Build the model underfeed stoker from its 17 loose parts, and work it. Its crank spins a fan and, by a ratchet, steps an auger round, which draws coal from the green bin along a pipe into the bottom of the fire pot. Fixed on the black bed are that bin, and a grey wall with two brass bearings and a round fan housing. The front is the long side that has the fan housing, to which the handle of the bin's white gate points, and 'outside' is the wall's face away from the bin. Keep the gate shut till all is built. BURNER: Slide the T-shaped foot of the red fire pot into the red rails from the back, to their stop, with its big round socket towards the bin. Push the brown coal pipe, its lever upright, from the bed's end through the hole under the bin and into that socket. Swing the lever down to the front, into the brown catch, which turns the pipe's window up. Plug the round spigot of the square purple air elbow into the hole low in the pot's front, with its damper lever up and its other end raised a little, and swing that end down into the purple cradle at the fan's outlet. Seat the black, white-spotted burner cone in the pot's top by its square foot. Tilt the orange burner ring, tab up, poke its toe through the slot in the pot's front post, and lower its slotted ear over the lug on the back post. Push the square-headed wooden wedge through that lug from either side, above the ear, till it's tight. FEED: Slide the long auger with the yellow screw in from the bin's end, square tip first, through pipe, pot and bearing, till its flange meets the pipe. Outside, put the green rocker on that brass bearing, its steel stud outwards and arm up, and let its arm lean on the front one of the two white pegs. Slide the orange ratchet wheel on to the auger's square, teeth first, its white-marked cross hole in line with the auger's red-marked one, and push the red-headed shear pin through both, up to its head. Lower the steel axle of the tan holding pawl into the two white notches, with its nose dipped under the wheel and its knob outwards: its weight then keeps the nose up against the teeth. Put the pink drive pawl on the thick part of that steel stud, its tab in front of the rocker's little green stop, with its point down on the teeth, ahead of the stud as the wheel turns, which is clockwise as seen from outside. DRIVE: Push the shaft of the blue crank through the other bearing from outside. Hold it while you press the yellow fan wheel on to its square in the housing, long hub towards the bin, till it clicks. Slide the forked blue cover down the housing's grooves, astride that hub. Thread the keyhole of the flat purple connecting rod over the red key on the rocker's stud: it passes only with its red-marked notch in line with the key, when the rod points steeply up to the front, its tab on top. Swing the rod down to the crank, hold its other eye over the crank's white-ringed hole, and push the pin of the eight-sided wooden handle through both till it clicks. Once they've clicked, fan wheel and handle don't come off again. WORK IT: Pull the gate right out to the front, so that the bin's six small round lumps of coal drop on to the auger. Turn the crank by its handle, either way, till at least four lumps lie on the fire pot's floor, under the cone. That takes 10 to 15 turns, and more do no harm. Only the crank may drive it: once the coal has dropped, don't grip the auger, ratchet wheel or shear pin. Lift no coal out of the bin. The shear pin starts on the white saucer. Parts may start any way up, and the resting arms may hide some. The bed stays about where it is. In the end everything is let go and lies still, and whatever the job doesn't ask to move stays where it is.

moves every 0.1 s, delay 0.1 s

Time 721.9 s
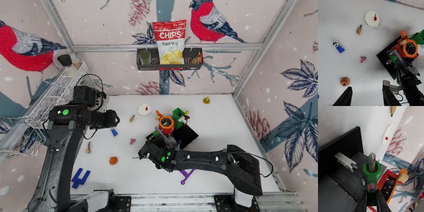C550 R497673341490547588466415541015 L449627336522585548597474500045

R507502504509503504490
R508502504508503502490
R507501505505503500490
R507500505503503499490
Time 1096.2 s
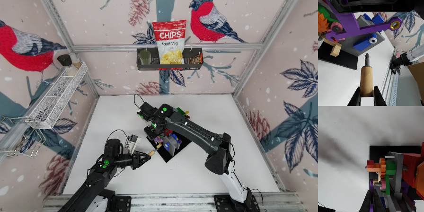C550 R491663341485596524579497562005 L488669310591535523542428444017

R503500504
R503500503
R503500503
R503501503
R503501504
R504501505
R505501506500502501495
R506501507
R507501508
R507499509501503501495
R507498509
R506498508
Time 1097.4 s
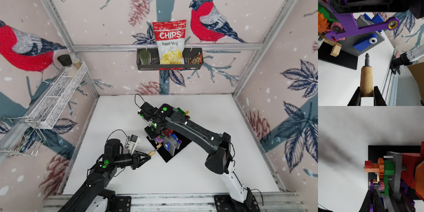C550 R491664341486596523579497561005 L488669310591535523542428444017

R506497507
R506496507
R506495507
R506496507
R506495507
R506495507
R506495507
R506495507
R506495507
R506496507
R506496507
R506495506
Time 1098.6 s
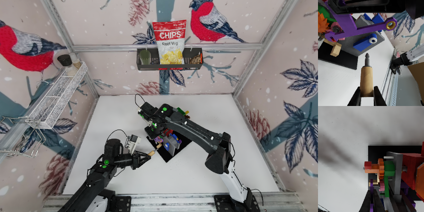C550 R491665342486596523579497561005 L488669310591535523542428444017

R506494506
R506494505
R503496503500501501495
R501497500499500501495
R499499498
R498500497498499502495
R497500497
R498500498
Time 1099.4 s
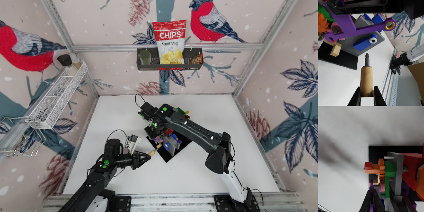C550 R491665342485596522579498561005 L488669310591535523542428444017

hold
R500498500
R500497500
R501495500
R501493500
R501494500
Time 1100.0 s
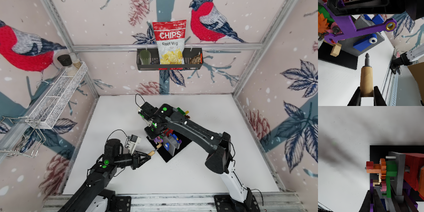C550 R491665341484596521579499561005 L488669310591535523542428444017

R501496500
hold
hold
hold
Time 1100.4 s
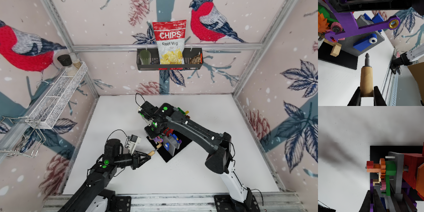C550 R491664341484596522579499561005 L488669310591535523542428444017

hold
R502500501
R504500503500501499495
R505501504
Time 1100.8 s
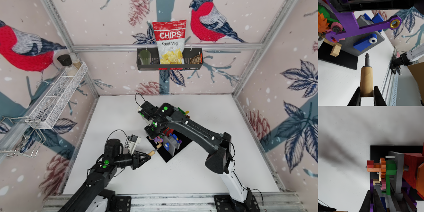C550 R491663341484596521579500561005 L488669310591535523542428444017

R506501505500502499495
R505501505
R504501504
R503501502
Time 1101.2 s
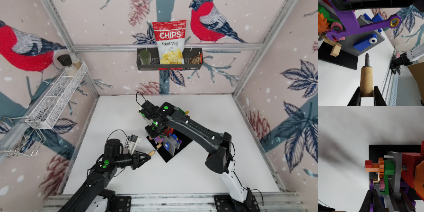C550 R492663342484596521580500561005 L488669310591535523542428444017

R502501502
R502501502
R502501502
R502501502
R502501502
R502501502
R501501501
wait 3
R502501502
R503500503
R503501505501501499495
R504500506
R505500506502502499495
R505501506502502498495
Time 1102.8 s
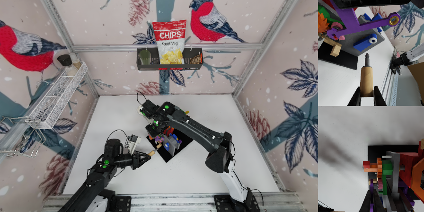C550 R492663342484596521580500560005 L488669310591535523542428444017

R504501504
R503501504
R503501504
R502501503
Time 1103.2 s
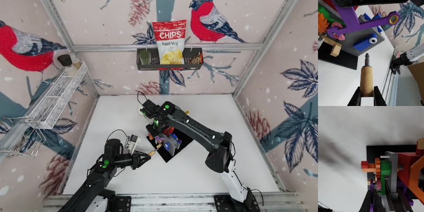C550 R493663343485596522581499559005 L488669310591535523542428444017

R502501503
R502501503
R502501503
R502501503
R502501503
R502501503
R502501503
R501501502
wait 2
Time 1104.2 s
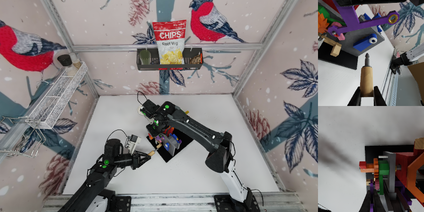C550 R493663343486596523581498559005 L488669310591535523542428444017

hold
R501500500503499502495
R501500498505499503495
R502499496509497506495
R503499495513496507495
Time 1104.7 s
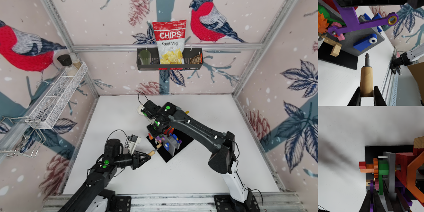C550 R494663343484596525581499558005 L488669310591535523542428444017

R504499495515497508495
R503498496517497509495
R503498496517497509495
R503498496517498509495
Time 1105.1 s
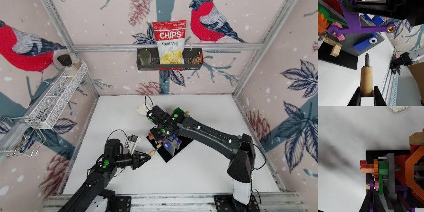C550 R495663342474589536580499559005 L488669310591535523542428444017

R503497496517498509495
R503497495517499509495
R503496496517499510495
R503495496517499510495
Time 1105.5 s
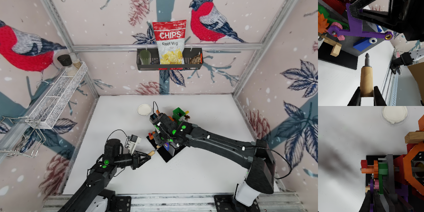C550 R496663340465580549580499560005 L488669310591535523542428444017

R502494497518499510495
R501493498518499511495
R500491499518500511495
R499489501518500512495
